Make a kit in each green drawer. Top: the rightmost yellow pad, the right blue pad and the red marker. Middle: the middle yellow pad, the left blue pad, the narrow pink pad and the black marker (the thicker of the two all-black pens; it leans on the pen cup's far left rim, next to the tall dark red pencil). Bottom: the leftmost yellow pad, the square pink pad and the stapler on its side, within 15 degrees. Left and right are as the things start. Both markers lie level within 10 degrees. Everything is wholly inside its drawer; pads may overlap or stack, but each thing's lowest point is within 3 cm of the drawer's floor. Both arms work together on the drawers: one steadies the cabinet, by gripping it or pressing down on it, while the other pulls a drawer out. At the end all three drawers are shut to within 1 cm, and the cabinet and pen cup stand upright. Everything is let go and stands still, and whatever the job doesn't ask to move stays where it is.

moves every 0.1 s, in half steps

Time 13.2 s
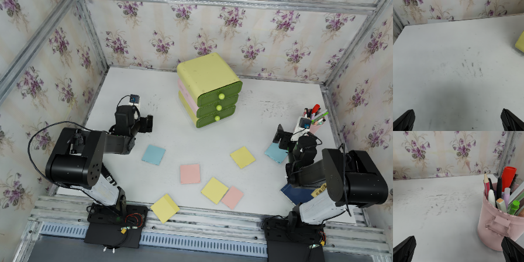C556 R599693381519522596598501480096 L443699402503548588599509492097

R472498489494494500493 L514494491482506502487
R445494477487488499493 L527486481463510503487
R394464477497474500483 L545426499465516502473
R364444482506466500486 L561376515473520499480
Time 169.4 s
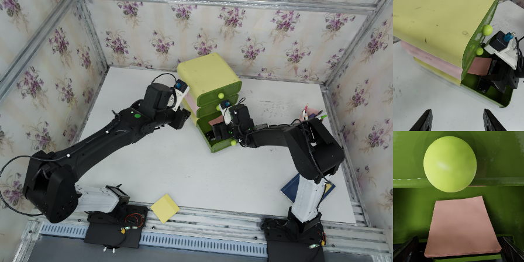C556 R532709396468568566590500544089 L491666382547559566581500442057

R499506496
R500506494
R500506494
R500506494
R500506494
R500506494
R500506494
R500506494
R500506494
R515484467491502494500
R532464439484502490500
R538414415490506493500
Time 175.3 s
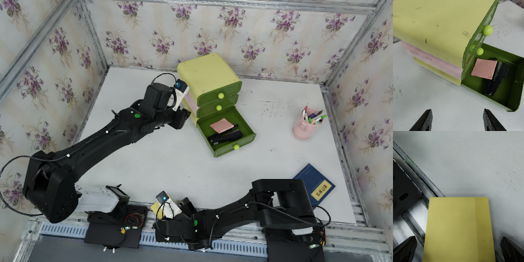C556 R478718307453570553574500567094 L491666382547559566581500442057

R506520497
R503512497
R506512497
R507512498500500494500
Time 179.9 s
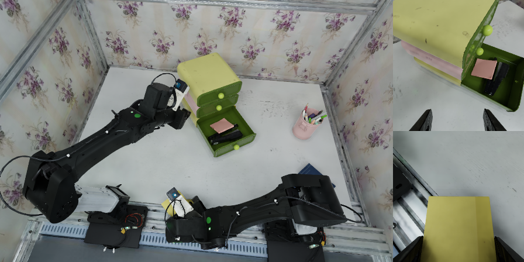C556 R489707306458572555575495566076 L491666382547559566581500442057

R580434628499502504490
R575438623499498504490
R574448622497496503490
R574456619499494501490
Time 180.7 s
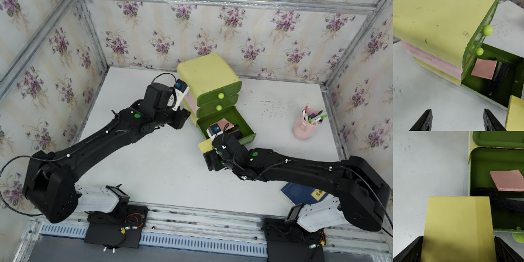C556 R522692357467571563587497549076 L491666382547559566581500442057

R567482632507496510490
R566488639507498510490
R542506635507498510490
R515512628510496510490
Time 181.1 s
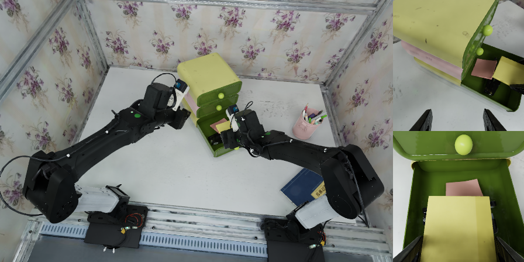C556 R538696379474572565592498539076 L491666382547559566581500442057

R477522604510490510490
R453526586510486510490
R451520562510486510490
R460514547509488511490
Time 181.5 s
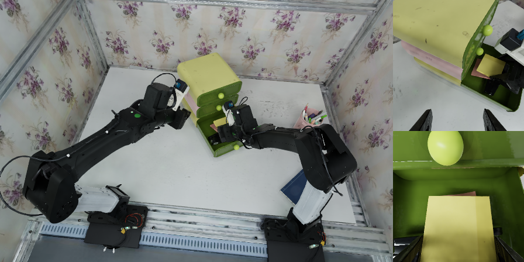C556 R535706390473572564591498541076 L491666382547559566581500442057

R469504532507490510490
R476506522506492508490
R482506513503492506515
R485500507503492506515
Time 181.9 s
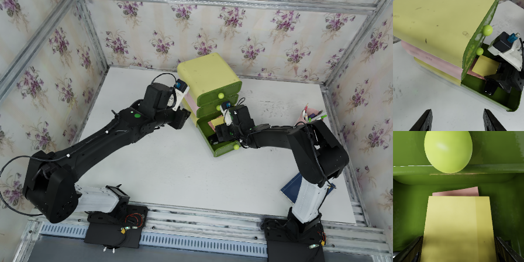C556 R534708393472571565591498542077 L491666382547559566581500442057

R486490509504492507514
R485486507504494507500
R486488506503494506500
R486490503503494506500
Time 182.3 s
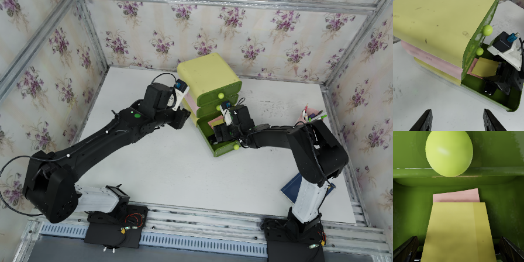C556 R533708393471570565591498542090 L491666382547559566581500442057

R490490504501494504500
R490492504501496504500
R494494503
R496496501
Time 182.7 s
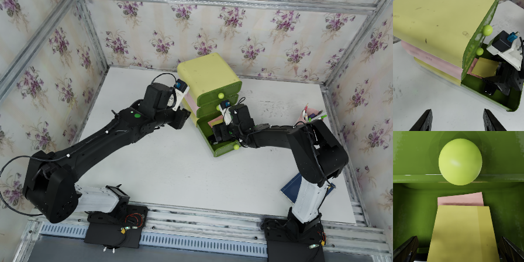C556 R532707393468569565590500544090 L491666382547559566581500442057

hold
hold
hold
R514480477494500497500
R526460453491500494500
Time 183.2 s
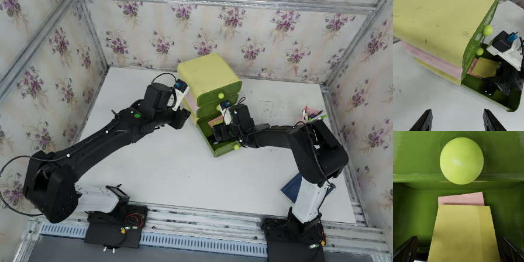C556 R532707393468569565590500544090 L491666382547559566581500442057

R539412429500502500500
R544374415511504505500
R549384392524502512473
R549412378533502518473
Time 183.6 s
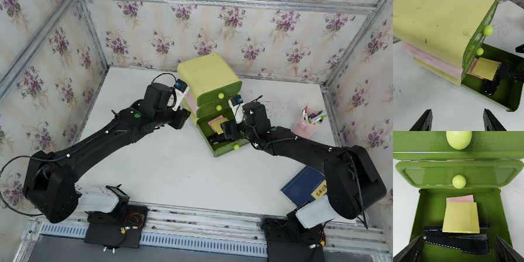C556 R537687384465561571590500545078 L491666382547559566581500442057

R551488373534500519466
R544532386536500521480
R541590429520504511489
R538620461504506501500
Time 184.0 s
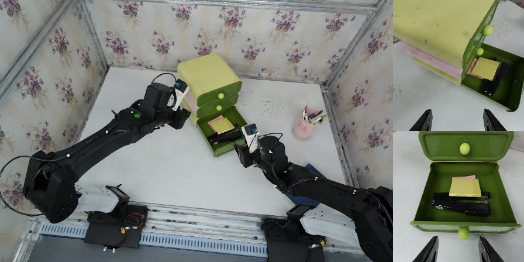C556 R545696362460551576588500547044 L491666382547559566581500442057

R523574494503506500500
R511524503507506504500
R503476511516504510500
R503476508513504507500
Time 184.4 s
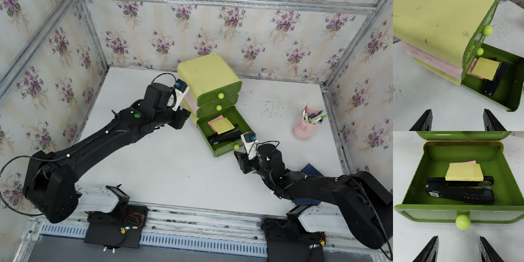C556 R546703361460551576589500546044 L491666382547559566581500442057

R507490501507504504500
R508498497
R508502494
R507504496
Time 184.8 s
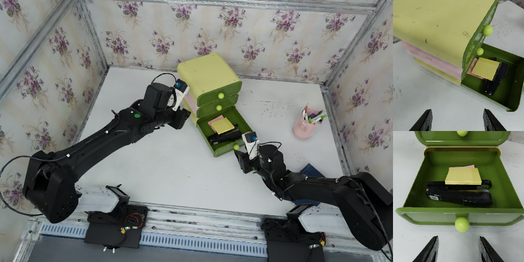C556 R547702361460548578589499546044 L491666382547559566581500442057

R504502499
hold
hold
hold
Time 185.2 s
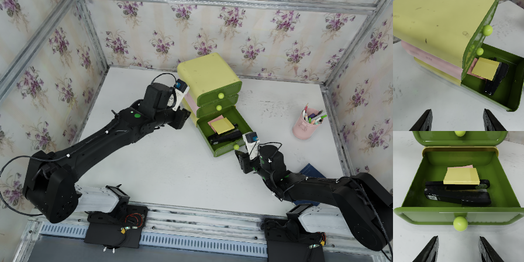C556 R547702361461548579589499545044 L491666382547559566581500442057

R490516521
R482530544501498501500
R475530560
R466502570509498506500
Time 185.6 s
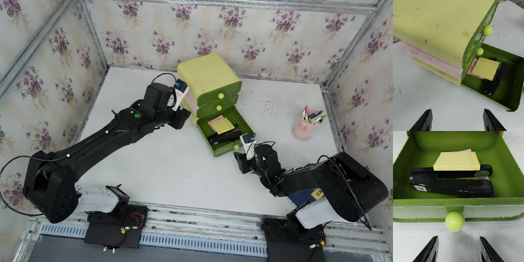C556 R547711365464554576590499543044 L491666382547559566581500442057

R449468590520496511500
R441468601521494510500
R439484611517494508500
R435484618520494508500
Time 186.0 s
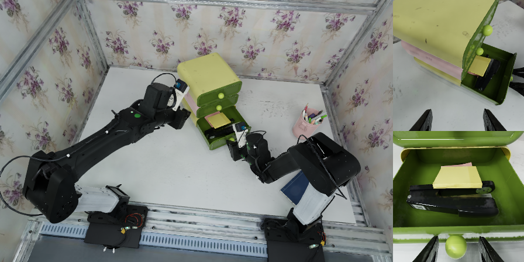C556 R540710380462547580590500543044 L491666382547559566581500442057

R435488621518496507500
R437492620516496507500
R446494598513496504500
R456496580509494503500
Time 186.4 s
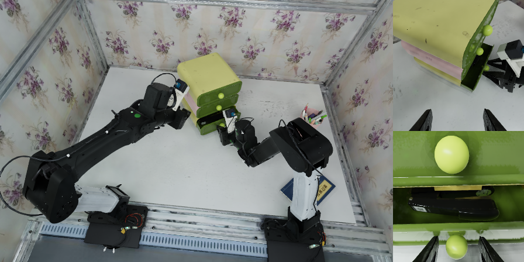C556 R532710396461541582590500543044 L491666382547559566581500442057

R464492566507494501500
R467492563506496500500
R475494543
R485500524
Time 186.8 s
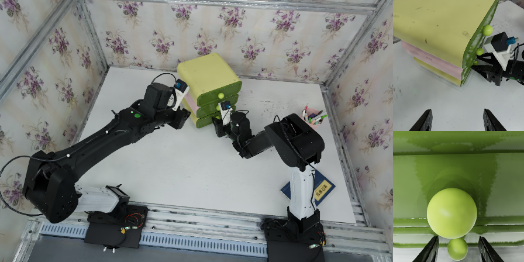C556 R527707405460537584590500543044 L491666382547559566581500442057

R492508509
R493512507
R493512507
R493512507
R507506479501496499500
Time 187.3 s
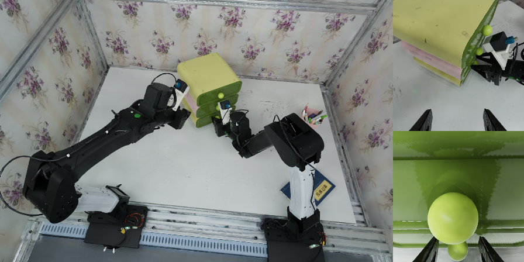C556 R527707406460537584590500544044 L491666382547559566581500442057

R521498453504498501500
R541488415
R552466392504500501500
R540402407517498508500
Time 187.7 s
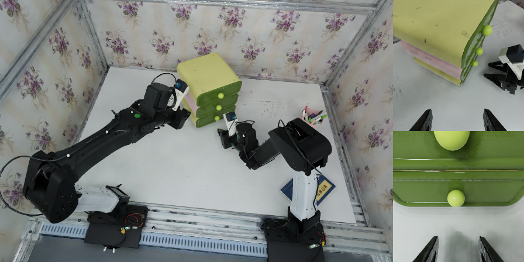C556 R534711392460542582590499544044 L491666382547559566581500442057

R526360430528498514500
R516360452531500517500
R512386456526500514500
R508440469514500505500
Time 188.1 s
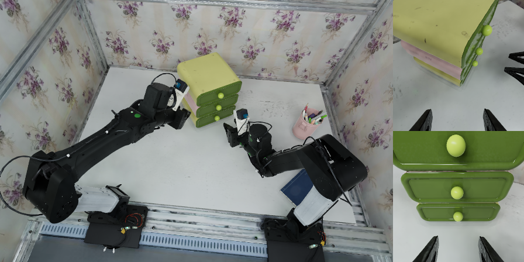C556 R536690385457526587590500544044 L491666382547559566581500442057

R505478477
R505502486
R505508486
R505508486
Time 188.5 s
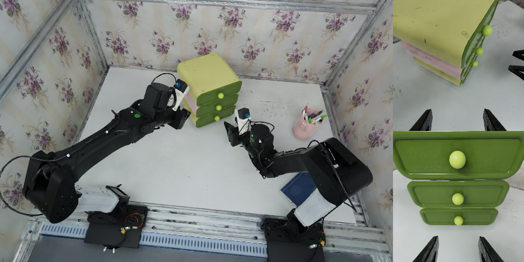C556 R537688385457524587590499544044 L491666382547559566581500442057

R505508486
R503504489
R500496494
R500492497
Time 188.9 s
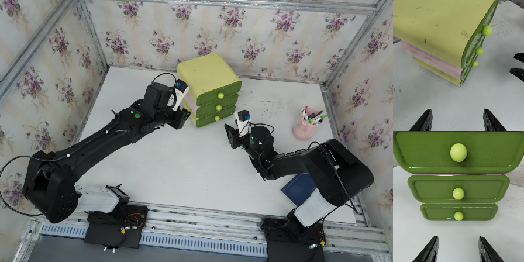C556 R537689383458525587590499544044 L491666382547559566581500442057

R501496499
hold
hold
hold
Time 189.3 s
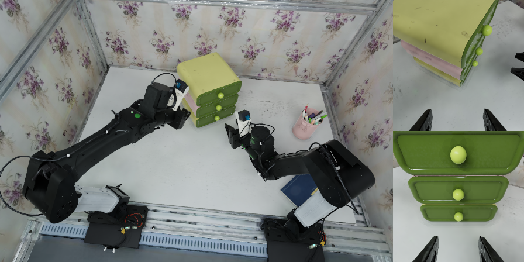C556 R537688383458525587590499544044 L491666382547559566581500442057

hold
hold
hold
hold
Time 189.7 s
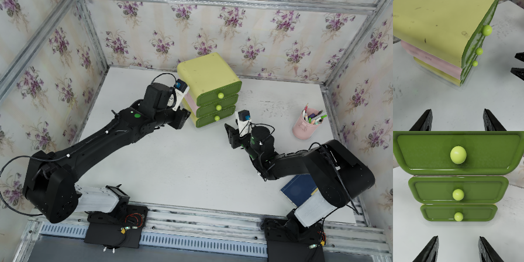C556 R537688383458525587590499544044 L491666382547559566581500442057

hold
hold
hold
hold
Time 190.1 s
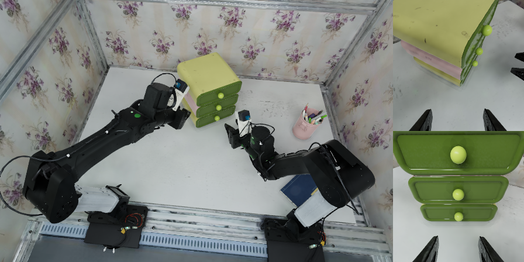C556 R537688383458525587590499544044 L491666382547559566581500442057

hold
hold
hold
hold
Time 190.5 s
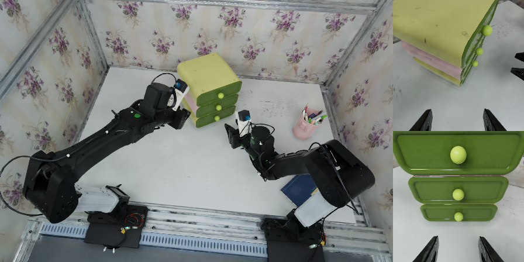C556 R537688383458525587590499544044 L491666382547559566581500442057

done
